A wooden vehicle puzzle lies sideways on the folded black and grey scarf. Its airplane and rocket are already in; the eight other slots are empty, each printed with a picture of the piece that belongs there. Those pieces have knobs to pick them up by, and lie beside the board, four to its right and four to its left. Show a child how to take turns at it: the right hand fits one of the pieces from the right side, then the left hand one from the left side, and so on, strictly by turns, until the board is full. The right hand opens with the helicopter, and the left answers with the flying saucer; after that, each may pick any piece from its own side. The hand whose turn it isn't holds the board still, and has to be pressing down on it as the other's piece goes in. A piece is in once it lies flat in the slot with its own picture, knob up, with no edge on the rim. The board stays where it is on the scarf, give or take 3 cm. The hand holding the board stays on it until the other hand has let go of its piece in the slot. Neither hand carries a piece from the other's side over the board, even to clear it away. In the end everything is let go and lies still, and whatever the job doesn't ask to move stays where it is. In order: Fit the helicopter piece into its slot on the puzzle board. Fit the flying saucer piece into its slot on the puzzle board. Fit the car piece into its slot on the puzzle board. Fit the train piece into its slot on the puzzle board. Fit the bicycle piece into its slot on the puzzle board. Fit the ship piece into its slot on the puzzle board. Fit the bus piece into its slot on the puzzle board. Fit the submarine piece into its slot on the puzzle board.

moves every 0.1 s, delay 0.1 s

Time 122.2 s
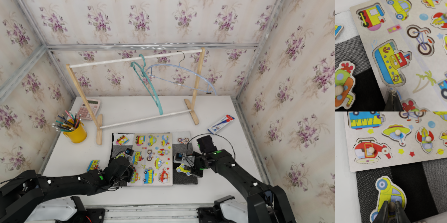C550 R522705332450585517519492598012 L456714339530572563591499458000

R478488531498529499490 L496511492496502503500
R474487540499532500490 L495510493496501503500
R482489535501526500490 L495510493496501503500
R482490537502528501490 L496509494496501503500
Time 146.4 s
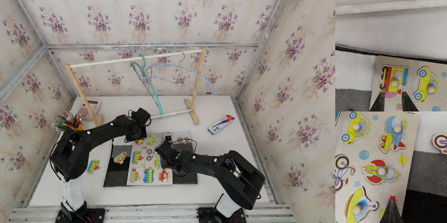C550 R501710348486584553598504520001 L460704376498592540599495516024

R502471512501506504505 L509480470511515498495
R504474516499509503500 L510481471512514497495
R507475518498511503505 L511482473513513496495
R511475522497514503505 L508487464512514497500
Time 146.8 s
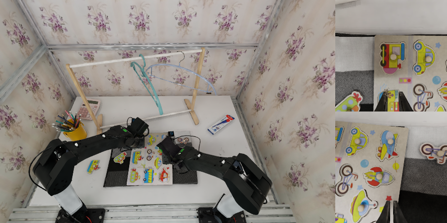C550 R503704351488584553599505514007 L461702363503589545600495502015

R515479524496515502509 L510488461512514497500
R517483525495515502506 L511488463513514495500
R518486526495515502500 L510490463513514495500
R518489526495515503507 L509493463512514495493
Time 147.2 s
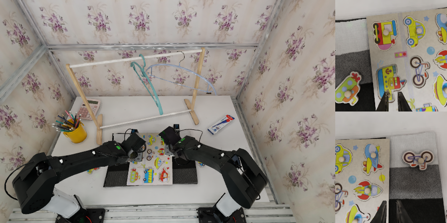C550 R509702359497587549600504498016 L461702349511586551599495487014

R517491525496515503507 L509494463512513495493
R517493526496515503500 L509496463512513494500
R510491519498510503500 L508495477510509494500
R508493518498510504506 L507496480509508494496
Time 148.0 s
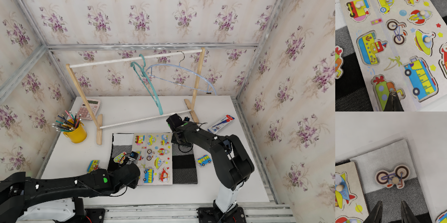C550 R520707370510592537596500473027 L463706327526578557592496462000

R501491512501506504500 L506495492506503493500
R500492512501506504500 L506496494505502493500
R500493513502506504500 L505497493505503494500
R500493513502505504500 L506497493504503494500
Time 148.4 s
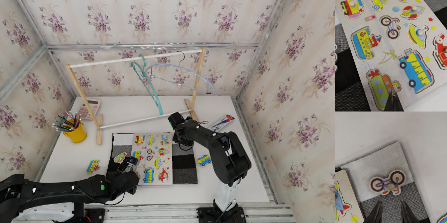C550 R523709372512594533594500466027 L463707323531575559590496458000

R499492512502505504500 L506496494504503493500
R498491513502505504500 L506496494504502493500
R498491514503505504500 L506497493503503494500
R498489512503504503500 L506495495503502494500
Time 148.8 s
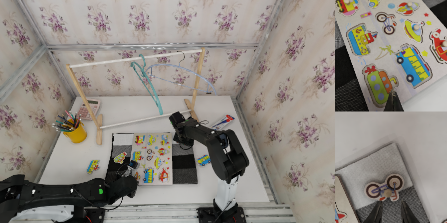C550 R524711373513594531593500463027 L463709321533574559589496455000

R497488510503503503500 L505494498502501494500
R496486510504502503500 L505493500502500495500
R496485509504501503500 L505493500502500495500
R496485509504501503500 L505493500502500495500
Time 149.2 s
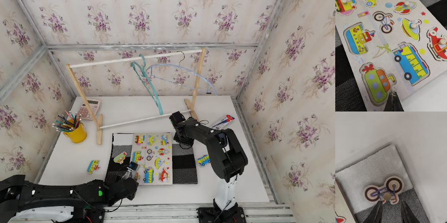C550 R524712374513594530592499462027 L464709320534573559589496454000

R496486509504501503500 L505493500502500495500
R497487508504501503500 L504495500501500496500
R498490505503501502500 L502497500
R498492503
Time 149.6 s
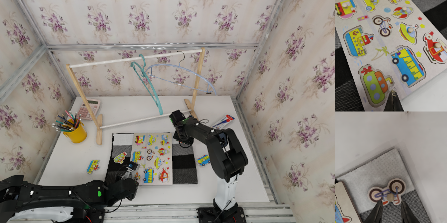C550 R524710376512594532592501461027 L465707320537571560588493454000

R498492502
R499493502
R499495500
R500497500
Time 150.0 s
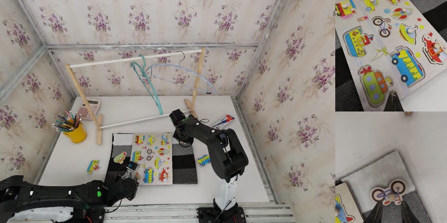C550 R523709376511594533592503461027 L465707320537570560588492454000

hold
hold
hold
R500507501498500499500 L505506498499500503500
R499514503496500499500 L509513497498501505500
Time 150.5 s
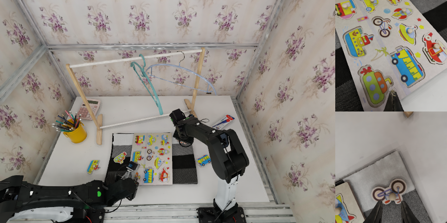C550 R523708376511593534592503461027 L465707320537570560588493454000

R499519502495500498500 L509514498498500506500
R501526500493500497500 L509508501499500504500
R503527497493500497500 L510498503
R503522496494500497500 L510496504501499500500
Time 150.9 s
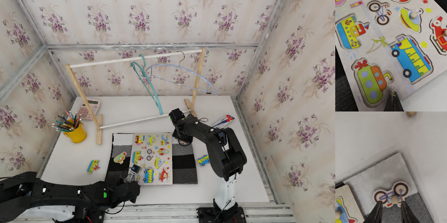C550 R523711377512594531592501461027 L465713319532575558588499453000

R502516498496500498500 L509497503
R502515498496500498500 L508498503
R502515498496500498500 L507498503500500501500
R502515498496500498500 L506499503
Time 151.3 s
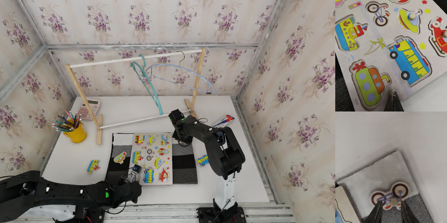C550 R523712377512594530592501461027 L466714319531575558588500453000

R502514498496500498500 L505500502
R502514498497500498500 L504501501
R502512498497500498500 L503503500
R502508498 L501505500
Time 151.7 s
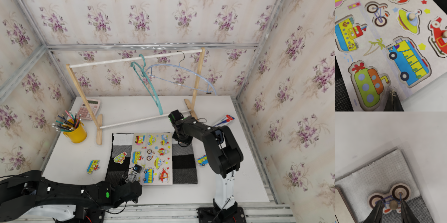C550 R523714377513595528592499460027 L466714319531575558588499453000

R501505499499500499495 L499508499
R501504499499500499495 L497511498
R501504499499500499480 L495513497
R501503499499500499483 L494515496
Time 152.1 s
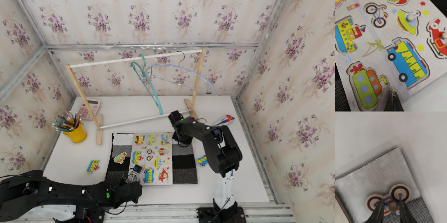C550 R523715377514595528592498460019 L467714319533573559588498453000

R501502499500500500492 L494514496498500503500
R501500499500500500495 L493514496497500504500
R501496498501500500495 L493513496496500505500
R501492498502500501495 L492514495496501505500
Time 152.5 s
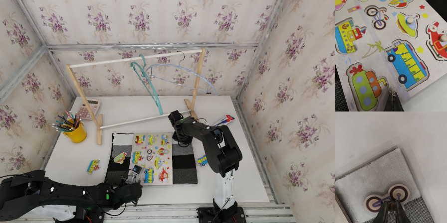C550 R523715377514595528592498460012 L467714319534571561589497454000

R501479498503500501490 L492514495496501506500
R501466498505500502490 L492514495496501506500
R499464494505496502490 L492513495496501506500
R496465493505492502490 L493512495496501505500
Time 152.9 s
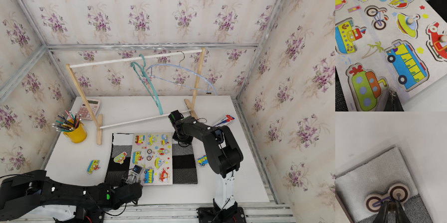C550 R523713376514595528592498460012 L467714320534571562589497454000

R492472486504485501490 L492511494496501505500
R489480478501478500490 L493511494496501505500
R484485470500473499490 L492511494496501505500
R479485468501471499490 L492511495496501505500
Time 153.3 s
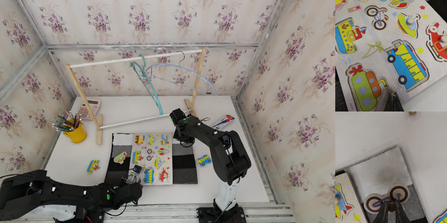C550 R522706373509594532596500471012 L467714320534571562589497455000

R476486470502470499490 L492512494496501505500
R475487473502470500490 L492512494496502506500
R474489477503470500490 L492512494496502506500
R473491478503470501490 L492511494496502506500
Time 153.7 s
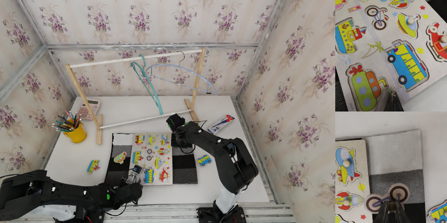C550 R517704363502595532600498498012 L467714320534571562589497455000

R471492480503470501490 L492511495496502506500
R469492483504470502490 L492511495496502506500
R467492486504470502490 L492511494496502506500
R466493487504470502490 L493511494496502506500
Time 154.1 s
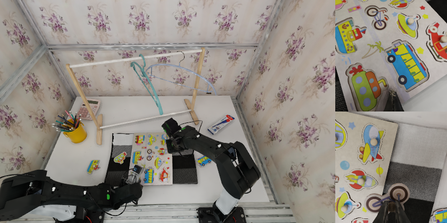C550 R508704356493595530596497529012 L467714320534571562589497455000

R465494489504470502490 L493511494497502506500
R464496491504470502490 L492510495497501505500
R461498495504470502490 L492510495497501505500
R459501498504470502490 L492510495497501505500
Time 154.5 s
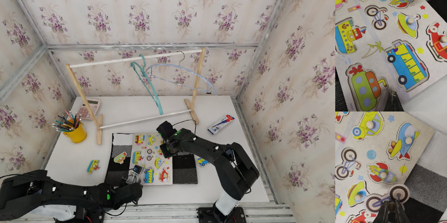C550 R501704353487595529586497550012 L467715320534571562589497455000

R456501502504470503490 L492510495497501505500
R455501503504470504490 L492510495497501505500
R465497504504477504490 L492510495497501505500
R467498504504478504490 L492510495497501505500
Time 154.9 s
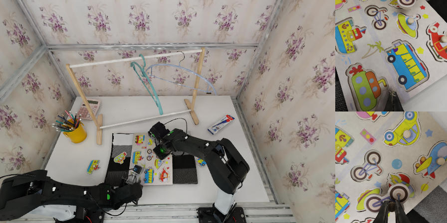C550 R492707353481595525570496571012 L467715320534571562589497455000

R470498503503479504490 L492510495497501505500
R469500504503479504490 L492510495497501505500
R475498501503484504490 L492510495497501505500
R478498500503486504490 L492510495497501505500
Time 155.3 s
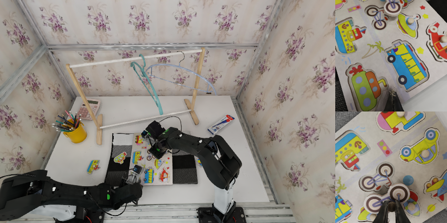C550 R486709354477595522558496582012 L467715320534571562589497455000

R479498500503487504490 L492510495497501505500
R479499502502488504490 L492510495497501505500
R480499502502489504490 L492510495497501505500
R483500501501491503490 L492510495497501505500
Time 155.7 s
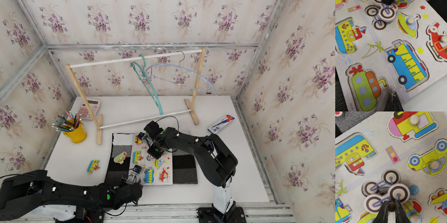C550 R483710355475595520550495587012 L467715320534571562589497455000

R486500500501493503490 L492510495497501505500
R488502499500495503490 L492510495497501505500
R489500498500495503490 L492510495497501505500
R489498499501496503490 L492510495497501505500
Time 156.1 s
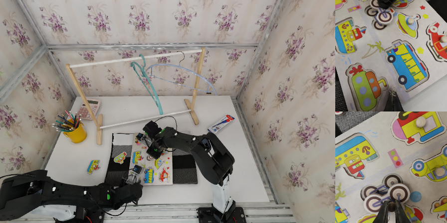C550 R482712355475595518547496588012 L467715320534571562589497455000

R489496499501496503490 L492510495497501505500
R489494499502496504490 L492510495497501505500
R489494499502496504490 L492510495497501505500
R490495499501497504490 L492510495497501505500
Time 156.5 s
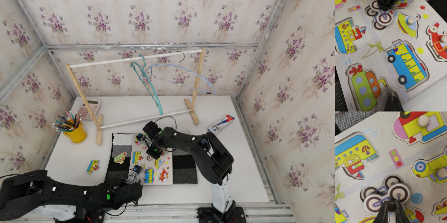C550 R482713355475595518546496589012 L467715320534571562589497455000

R491495499501497503490 L492510495497501505500
R494496500501498502490 L492510495497501505500
R496496500 L492510495497501505500
R498497501 L492510495497501505500
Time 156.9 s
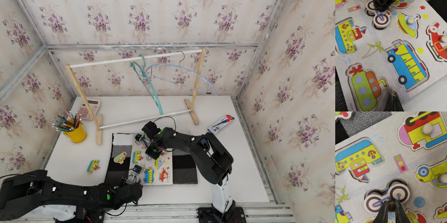C550 R480712355472594517544496590012 L467715320534571562589497455000

R499498501 L492510495497501505500
R500498501 L492510495497501505500
L492510495497501505500
L492510495497501505500
L492510495497501505500
R499500501500499500490 L492510495497501505500
R497500501501498500490 L492510495497501505500
R497501501 L492510495497501505500
R498503500 L492510495497501505500
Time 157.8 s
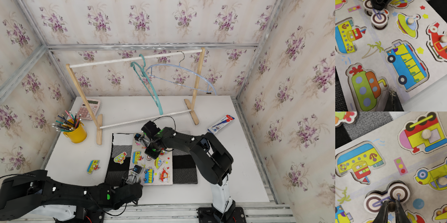C550 R479711355471594518543496590012 L467715320534571562589497455000

R499504499 L492510495497501505500
R500505499 L492510495497501505500
R500505499 L492510495497501505500
R501506499499499498490 L492510495497501505500
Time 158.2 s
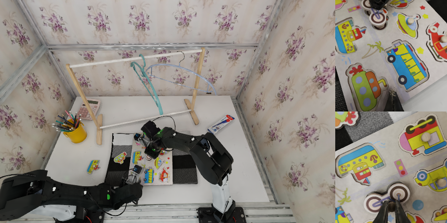C550 R478711355471594519542495591012 L467715320534571562589497455000

R501507498 L492510495497501505500
R501507498 L492510495497501505500
R502508498 L492510495497501505500
R502509498498500498490 L492510495497501505500
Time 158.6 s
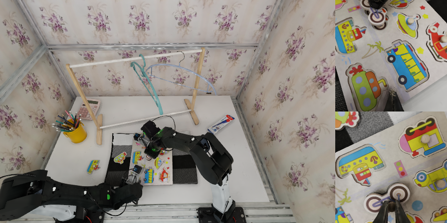C550 R478711356470594519542495591012 L467715320534571562589497455000

R503510497498500498490 L492510495497501505500
R503510497498500498490 L492510495497501505500
R502508498 L492510495497501505500
R502507498498500498490 L492510495497501505500
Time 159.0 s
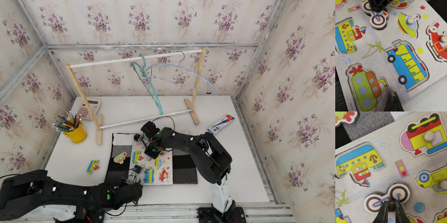C550 R478712355471594518542495591012 L467715320534571562589497455000

R502507498 L492510495497501505500
R502505498 L492510495496501505500
R502503498 L492510495496501505500
R502502498 L492510495497501505500
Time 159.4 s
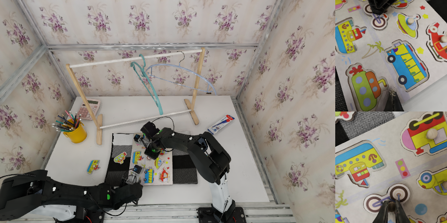C550 R478714355472594517541496591012 L467715320534571562589497455000

R502502498 L492510495497501505500
R502502498 L492510495497501505500
R501502498 L492510495496501505500
R501502499 L492510495496501505500
L492510495497501505500
L492510495497501505500
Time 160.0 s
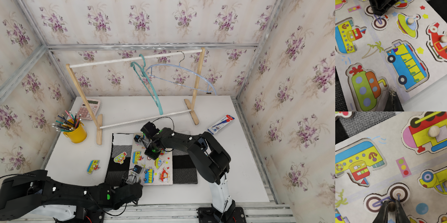C550 R479714355473595517541496591012 L468715320534571562589497455000

L492510495497501505500
L492510495497501505500
L492510495496501505500
R500501500500500500515 L492510495497501505500
R500501500500500500515 L492510495497501505500
R500500500500500500513 L492510495496501505500
R500498500 L492510495496501506500
